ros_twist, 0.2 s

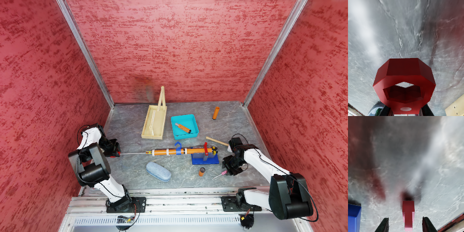R 165 -259 35, -6 19 -98, -92 -38 -2, 38. L 261 393 79, 0 -31 -95, 100 -1 0, 27. Camera -116 51 888, 64 0 -77, -1 -100 0

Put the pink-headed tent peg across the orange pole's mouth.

right_twist: {linear: {x: -0.011, y: 0.003, z: -0.030}, angular: {x: -0.03, y: 0.02, z: 0.00}}
right_gripper: {position: 0.037}
left_twist: {linear: {x: 0.000, y: 0.000, z: 0.000}, angular: {x: 0.00, y: 0.00, z: 0.00}}
left_gripper: {position: 0.000}
